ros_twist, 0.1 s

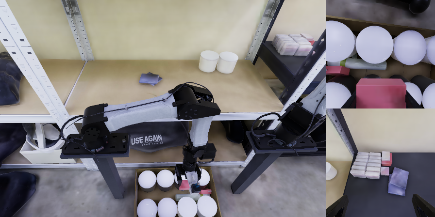R 274 -580 792, 84 0 -55, 1 -100 1, 95. L -17 -15 165, -39 9 -91, -8 99 13, 59. Camera -316 121 974, 70 -5 -72, -4 -100 2

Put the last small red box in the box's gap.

right_twist: {linear: {x: 0.000, y: 0.000, z: 0.000}, angular: {x: 0.00, y: 0.00, z: 0.00}}
right_gripper: {position: 0.095}
left_twist: {linear: {x: -0.002, y: 0.008, z: -0.010}, angular: {x: 0.03, y: 0.00, z: -0.02}}
left_gripper: {position: 0.056}
